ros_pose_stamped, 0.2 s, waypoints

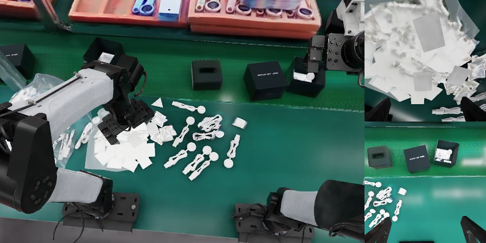R 275 -276 317, 47 0 -88, 0 -100 0, 95. L 203 176 73, 1 -3 -100, 69 -72 2, 95. Camera -104 2 717, 48 4 -88, 9 -100 0
right_pose: {position: {x: 0.2753, y: -0.2762, z: 0.3170}, orientation: {x: -0.970, y: 0.002, z: -0.243, w: 0.001}}
right_gripper: {position: 0.0946}
left_pose: {position: {x: 0.2034, y: 0.1763, z: 0.0731}, orientation: {x: 0.928, y: 0.372, z: -0.003, w: 0.014}}
left_gripper: {position: 0.0946}

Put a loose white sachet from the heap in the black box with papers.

left_pose: {position: {x: 0.1983, y: 0.1798, z: 0.0701}, orientation: {x: 0.923, y: 0.384, z: -0.006, w: -0.001}}
